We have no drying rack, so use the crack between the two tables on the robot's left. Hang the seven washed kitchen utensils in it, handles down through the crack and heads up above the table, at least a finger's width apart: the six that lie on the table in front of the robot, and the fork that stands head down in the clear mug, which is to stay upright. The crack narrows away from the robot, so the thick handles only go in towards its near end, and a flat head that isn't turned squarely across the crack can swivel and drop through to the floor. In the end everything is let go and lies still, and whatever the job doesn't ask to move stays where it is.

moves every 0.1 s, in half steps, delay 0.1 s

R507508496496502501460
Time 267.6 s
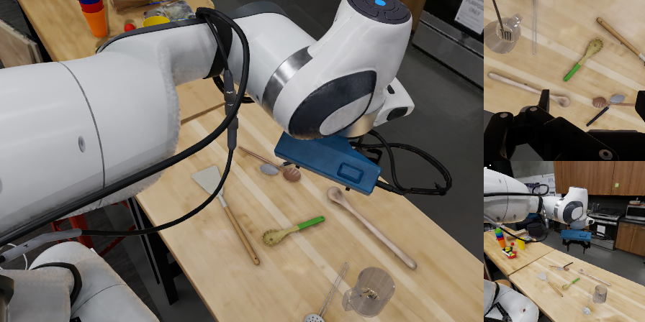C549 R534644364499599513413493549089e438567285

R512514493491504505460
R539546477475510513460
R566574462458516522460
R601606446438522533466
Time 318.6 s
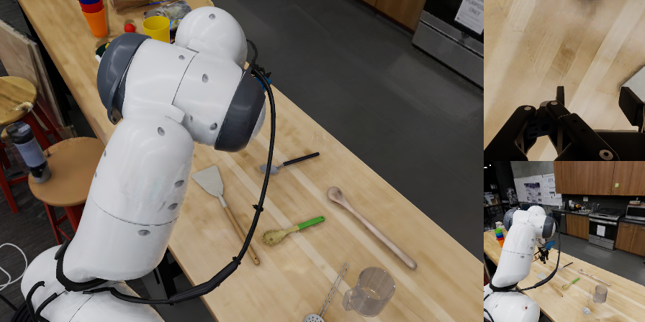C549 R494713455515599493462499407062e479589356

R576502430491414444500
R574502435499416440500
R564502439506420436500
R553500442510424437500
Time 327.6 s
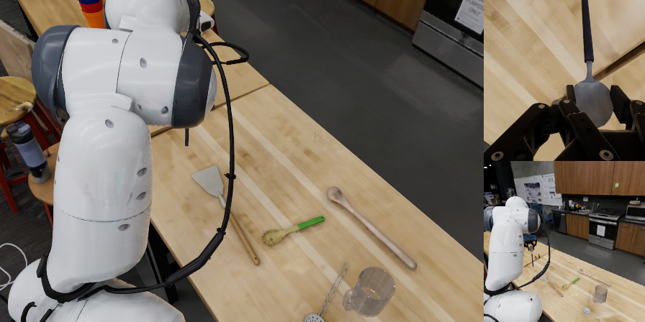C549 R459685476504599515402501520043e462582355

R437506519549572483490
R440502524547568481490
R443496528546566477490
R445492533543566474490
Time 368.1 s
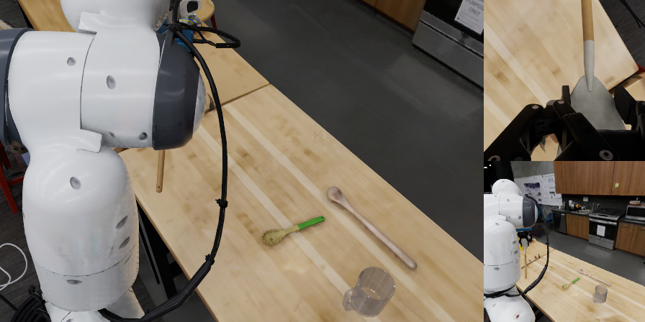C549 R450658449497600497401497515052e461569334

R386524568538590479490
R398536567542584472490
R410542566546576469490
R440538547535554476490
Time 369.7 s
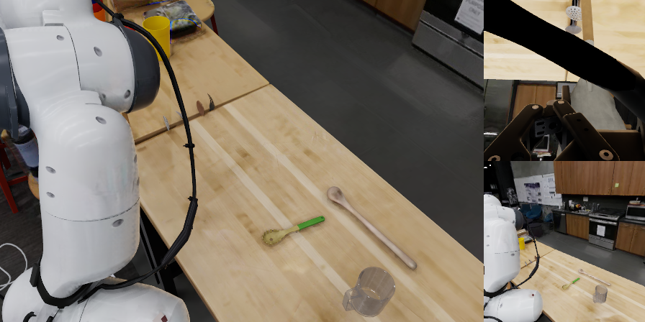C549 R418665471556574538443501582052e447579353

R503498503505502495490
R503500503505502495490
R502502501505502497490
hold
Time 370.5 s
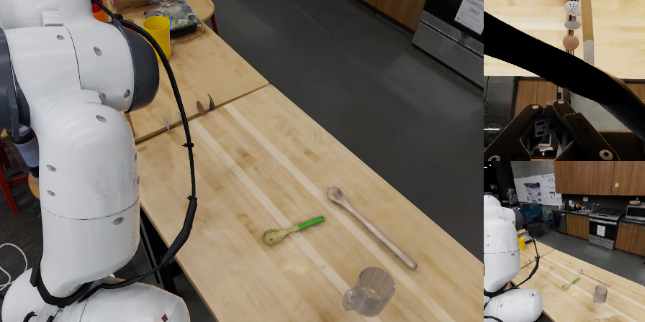C549 R418665471558571539444500583052e447579354

hold
R499500498
R499502498498500499490
R498506501
R496512501
R497520503
R497524505
R497528505
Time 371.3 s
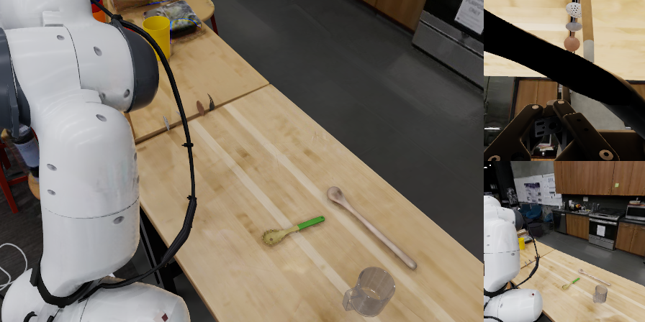C549 R418667471559571539444501583052e447580355

R497530505
R498534507
R498540509
R501550512
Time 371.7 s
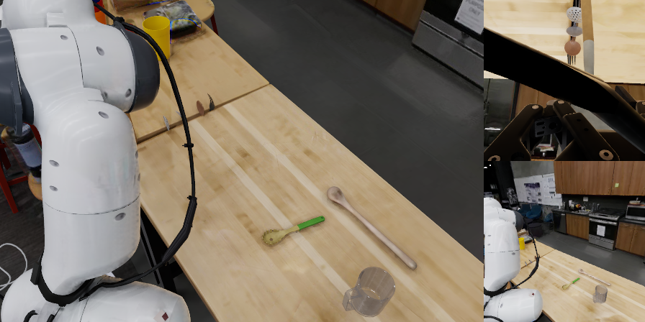C549 R418671471559571538445501583052e447582357

R504560515
R505570519
R506576523
R506582523
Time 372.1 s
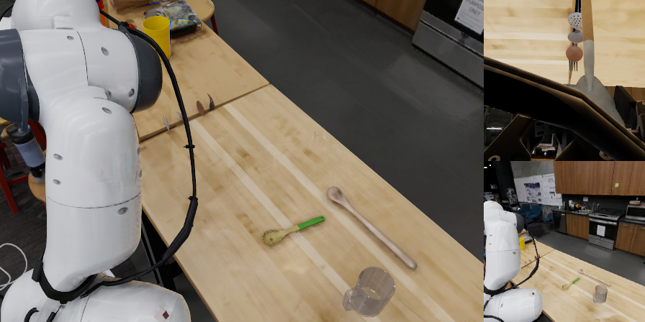C549 R420680472560570538445502584052e447585360

R507584525
R509588527
R509590527
R510594528
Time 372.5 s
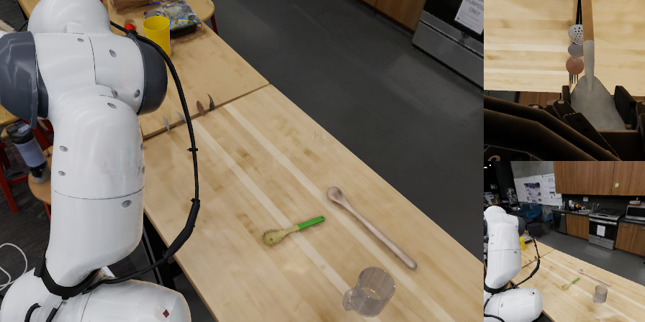C549 R423692474561570538445502584052e447590365

R510594528
R510596530
R510596530
R508594531
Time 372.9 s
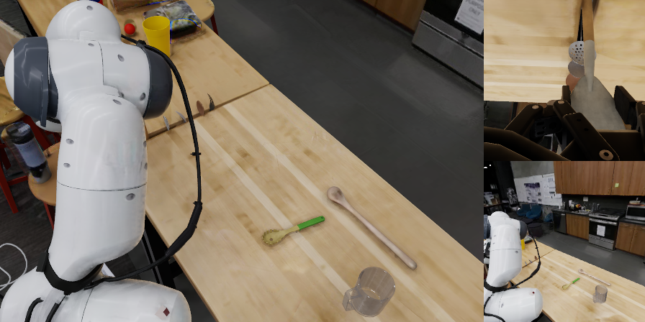C549 R426705476561570538445503584052e448596370

R508594531
R505590528
R505584526
R501572518
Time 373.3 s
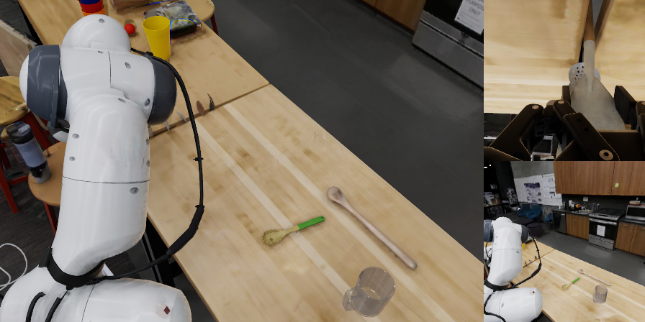C549 R430718478561570537445503584052e448602375

R497560513
R494548510
R493540506
R493530506
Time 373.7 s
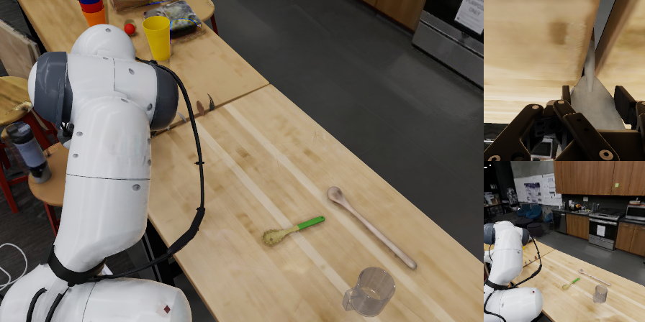C549 R431725479561570538445503583052e447607377

R493522506
R493516506
R493514506
R493512506
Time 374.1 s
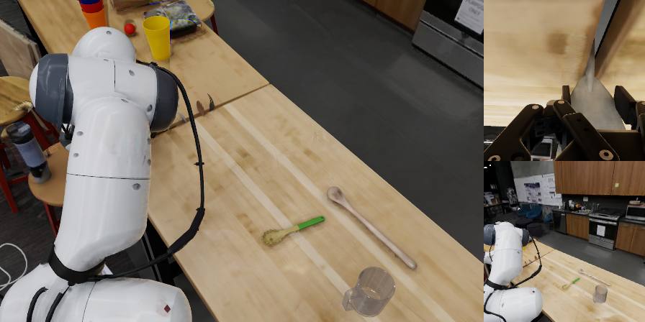C549 R431727479560570538445502583052e447608378

R495510505
R495508503
R496506501
hold
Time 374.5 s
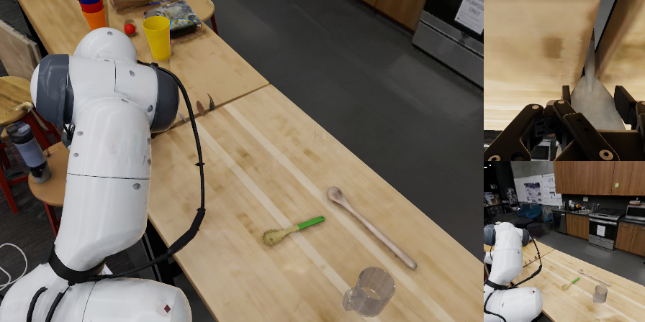C549 R430728479559571539444501583052e447608378

hold
hold
R499500498498500501537
R499500498498500501537
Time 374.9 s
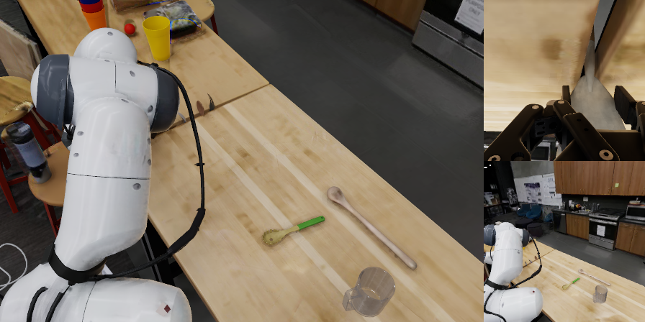C549 R430728479559571539444501583052e447608378

R499500498498500501537
R500500500498502501530
R500500500498502499520
R499500498498500499511
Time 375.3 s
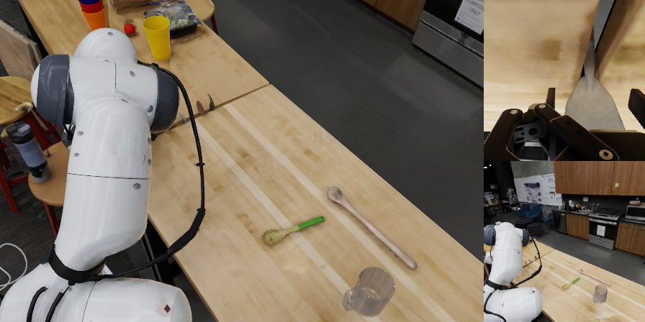C549 R430728479558571539444501583088e447608378

hold
hold
hold
R502496499
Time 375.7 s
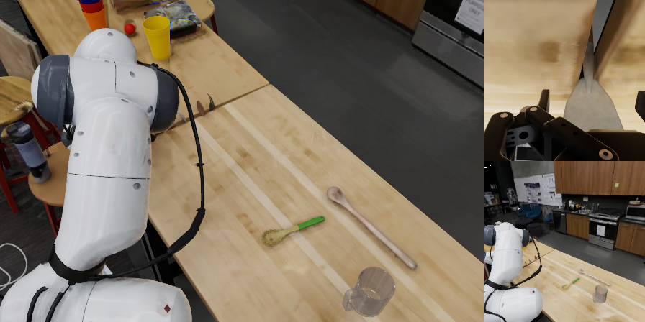C549 R430729479558572538445501583089e447609378

R504496499
R504496499
R504496499
R504496499
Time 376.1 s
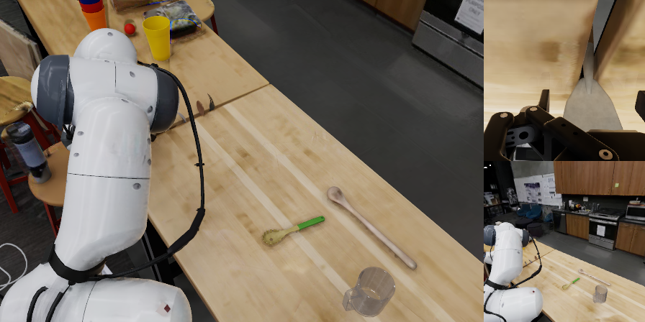C549 R430729479558572538444502583089e447609378

R504498499
hold
R497496497
R495494495
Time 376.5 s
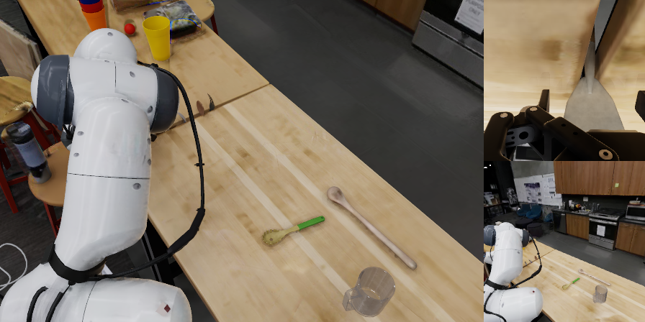C549 R430728479559572538444502583089e447609378

R479488485
R467480478
R451464465
R441452456
R448436446501494504500
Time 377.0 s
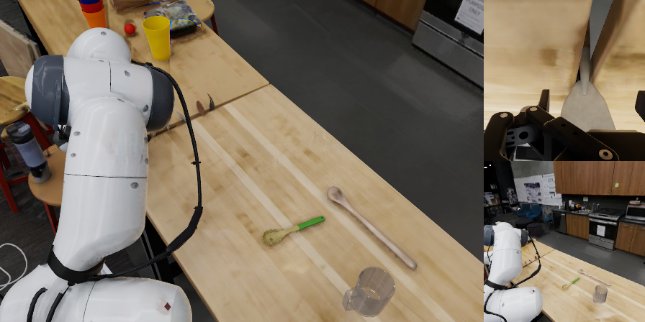C549 R424726477559572537444503583089e445606377

R461428438500488506500
R505436424492468515500
R541448412481450524500
R578466396471430531468
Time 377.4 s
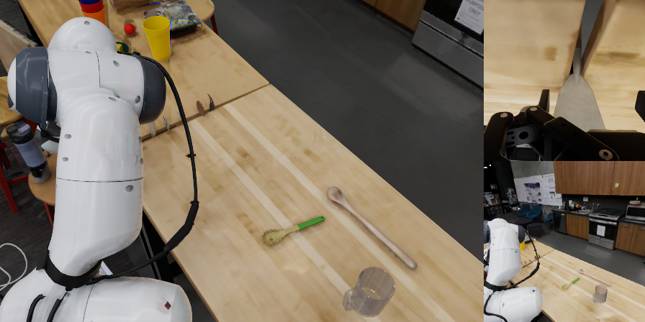C549 R417719471551576541435502576089e448598371

R606476385463420533468
R608482378462416529471
R595486375461418523481
R572486381463426518491
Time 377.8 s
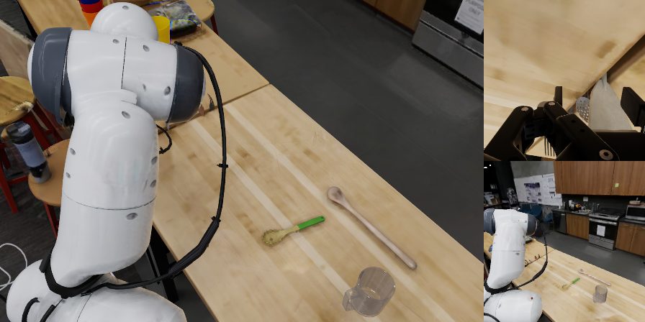C549 R435717459522589539411503545057e463586359

R552486393466430513500
R543486404470436510500
R527488424479450508500
R532488427479450506500
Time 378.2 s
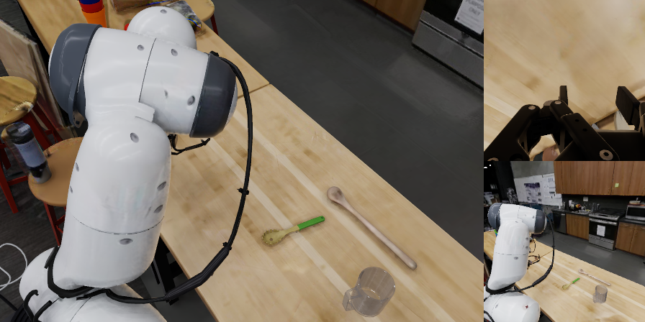C549 R444716448506596526401502515056e472581350

R543490420474442503500
R559490410465432501500
R580490398459424494500
R589490393456416489500
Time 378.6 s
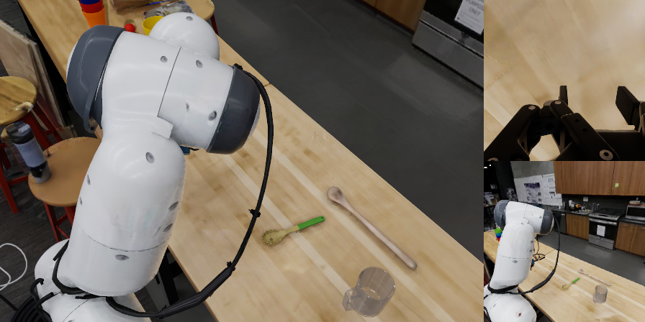C549 R452716438500599511401501484056e479580344

R591492391454412483500
R591492393455408479500
R594488396457408472500
R602484400462408467500
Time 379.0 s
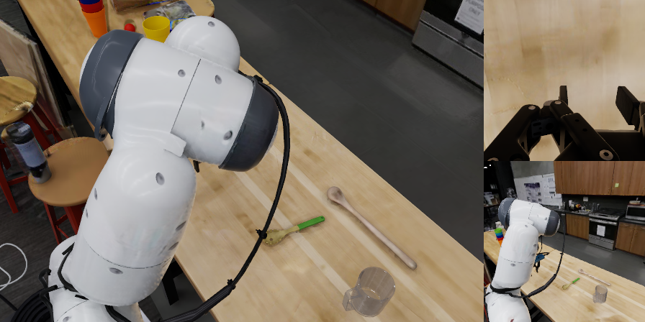C549 R466717422507599488419498442056e482578339

R613480403468406457500
R620480399472404450500
R623480395477404444500
R624478392482404441500
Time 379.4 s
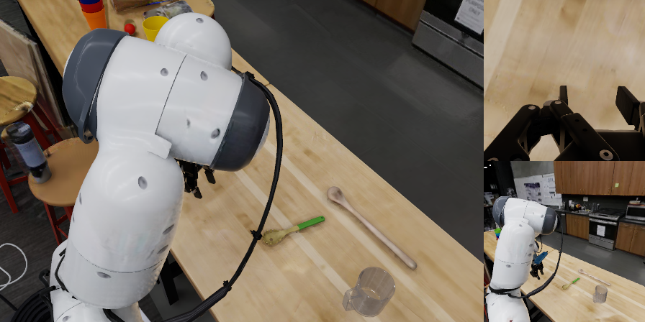C549 R480716410532593482454498411056e477575335

R624478392488406439500
R620478393495406441500
R609478398502412446500
R597480399505418449500
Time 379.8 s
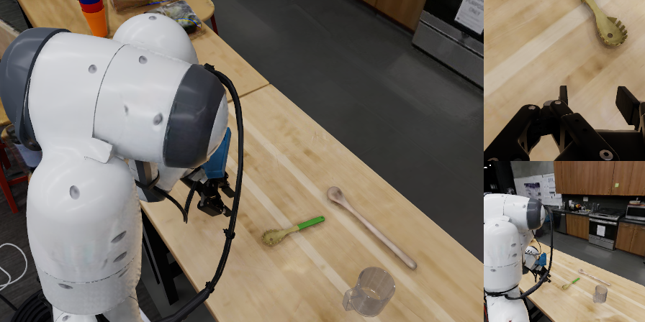C549 R498715398562578499500499400056e466569330

R575484409508432459500
R555488419508442469500
R529494438507460481500
R512498453508474492500
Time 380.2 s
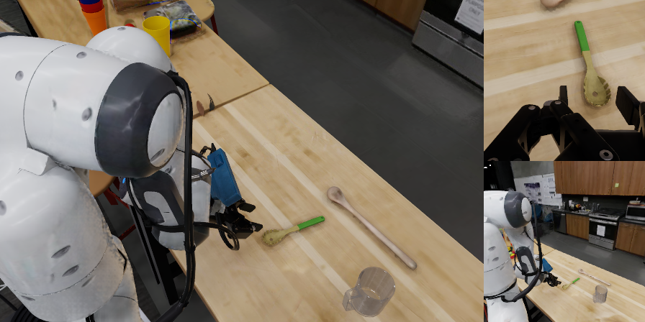C549 R510713388574563523532498405056e458566325

R500500469506486498500
R494500479505492503500
R493502481505496503500
R491504482503498505500
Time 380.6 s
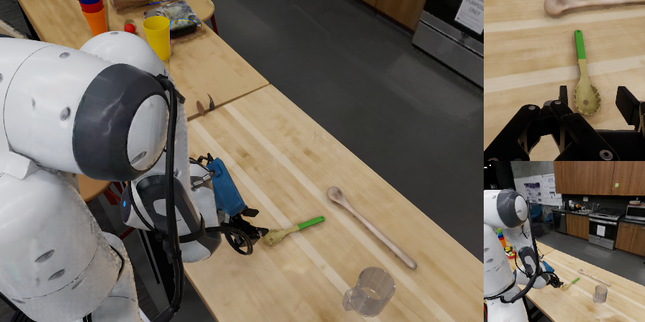C549 R511712386575560528537497407056e456566324

R490506480503498505500
R490506480503498505500
R491506482503500505500
R494502487
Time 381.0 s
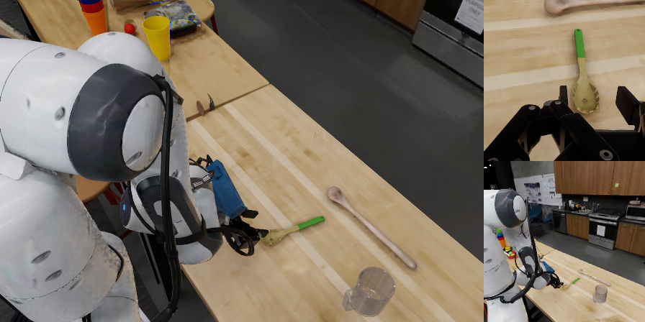C549 R511713384574561529537499407056e455566324

R495500495
R496498501
R497498505
R499500504
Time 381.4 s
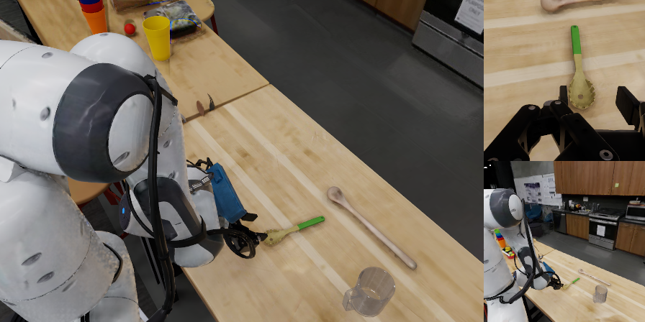C549 R510712383573561529537500407056e453566323

hold
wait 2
R503508503
R505514505
R519538509501498502500
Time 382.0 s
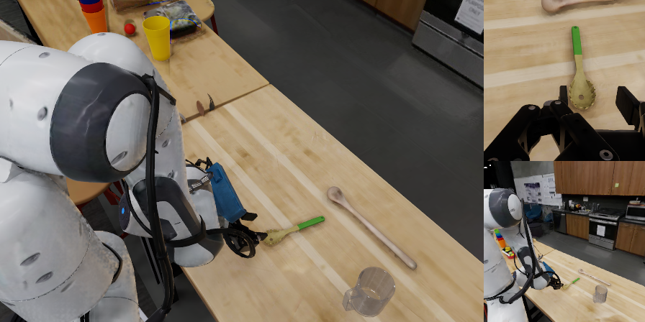C549 R510712383573561529537500407056e455566323

R530560513501496502500
R540580516
R544598517499498504500
R538596517498500507500
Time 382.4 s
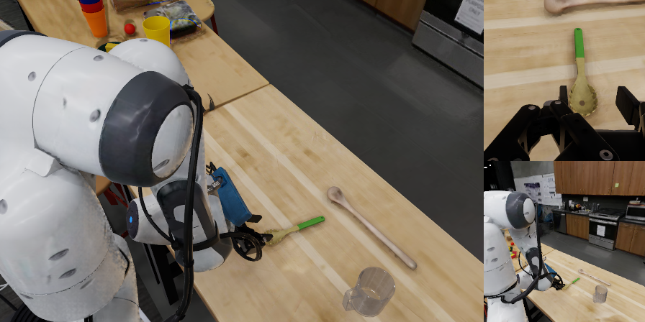C549 R515717385573560533541500409056e467569326

R528588513497500505500
R519568509495500503500
R514548507494500502500
R509532504494500500500
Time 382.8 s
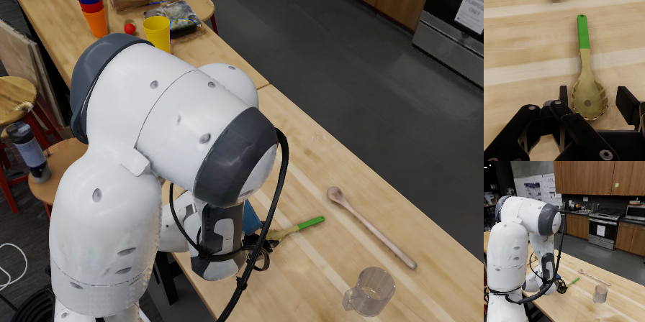C549 R518726387571562534540503409056e483574328

R509520502493498498500
R508516500493498496500
R510514497493498496500
R509514495493498496500
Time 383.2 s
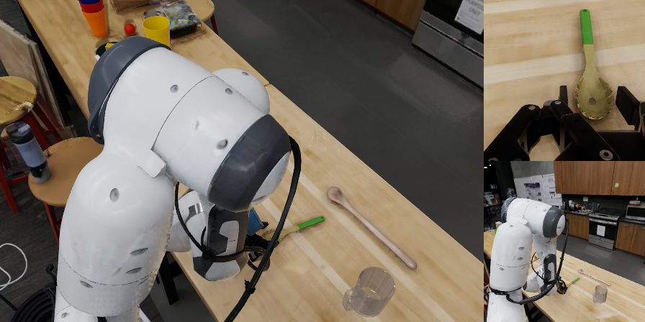C549 R518727387571562533540503409056e486576329

R505514497495500497500
R502512499
R499506502
R497502505
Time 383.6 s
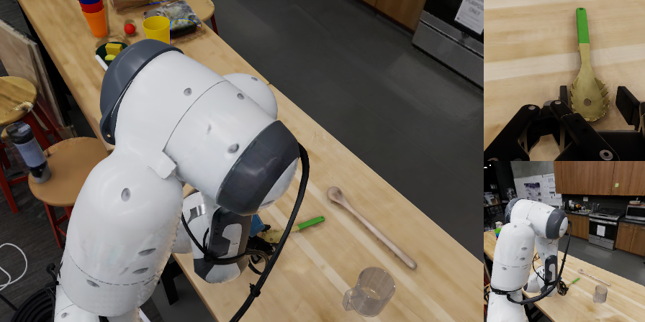C549 R519729386572562532540500408056e488577329

R497498505
R499494502
R500494500
R501494498
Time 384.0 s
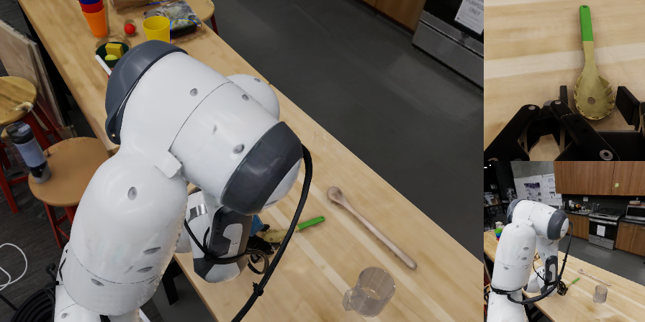C549 R519729387571562532541500409056e489578330

R501494498
R501494498
R501494498
R501494498
R501496498500500500460
R499496496500500500460
R499498496500500500460
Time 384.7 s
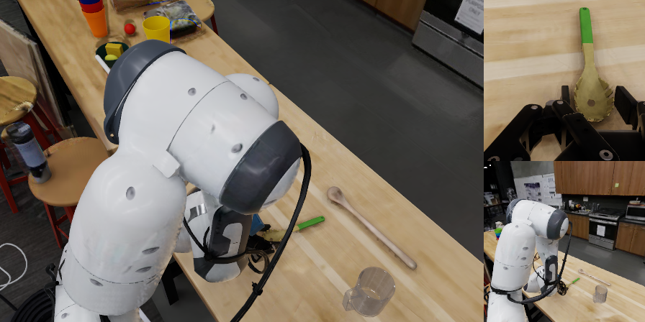C549 R519729387572561532541500409043e489578330

R497500497500500500460
R497502497500500500461
R497502497501500502461
R498500499500500500461
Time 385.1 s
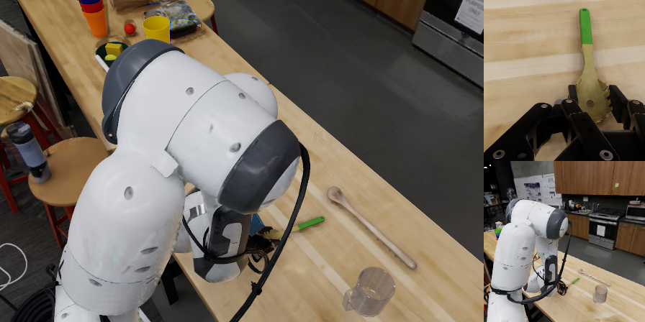C549 R519729387572561532541500409039e488577330

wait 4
R500494500
R500488500
R498464501501502502490
R494440502
R484412510500512500490
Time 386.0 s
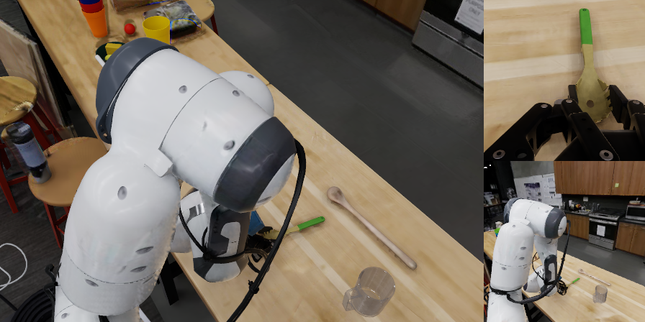C549 R519727387571563532540500408039e483575329

R474388519501520498490
R456380528501530496490
R444380538498536494490
R431384545497544495490
